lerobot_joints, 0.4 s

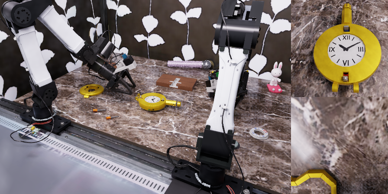R joints 6 111 74 -54 -1 -55, 341 -263 28, -2 2 -100, 87 -49 -3, 21. L joints -18 82 29 6 39 42, 266 103 66, 29 -75 -59, -95 -29 -9, 48. Camera -500 -400 527, 76 44 -48, 49 -87 -1
{"right_j1.pos": 6.4, "right_j2.pos": 110.9, "right_j3.pos": 74.0, "right_j4.pos": -53.8, "right_j5.pos": -0.9, "right_j6.pos": -54.8, "right_grip.pos": 22, "left_j1.pos": -18.3, "left_j2.pos": 82.3, "left_j3.pos": 29.1, "left_j4.pos": 5.6, "left_j5.pos": 38.5, "left_j6.pos": 42.4, "left_grip.pos": 50}

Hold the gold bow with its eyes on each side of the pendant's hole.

{"right_j1.pos": 6.7, "right_j2.pos": 111.8, "right_j3.pos": 72.3, "right_j4.pos": -52.4, "right_j5.pos": -1.5, "right_j6.pos": -55.1, "right_grip.pos": 21, "left_j1.pos": -18.3, "left_j2.pos": 82.3, "left_j3.pos": 29.1, "left_j4.pos": 5.6, "left_j5.pos": 38.5, "left_j6.pos": 42.4, "left_grip.pos": 52}
